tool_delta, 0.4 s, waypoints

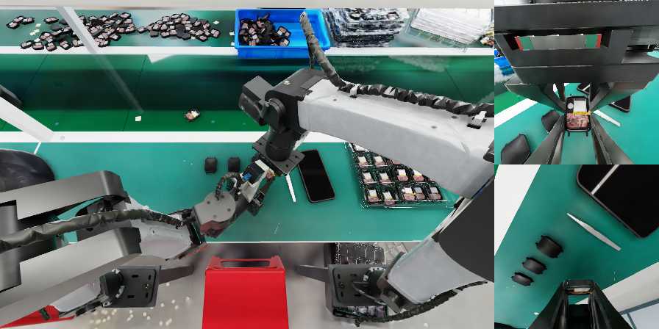R 68 470 209, -2 100 -4, 71 -1 -70, 36. L 50 480 191, 68 21 70, 71 1 -70, 36. Camera 562, 1 91 42, 100 -1 0

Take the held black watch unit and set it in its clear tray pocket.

R501501500500501500464 L498500495500500500519
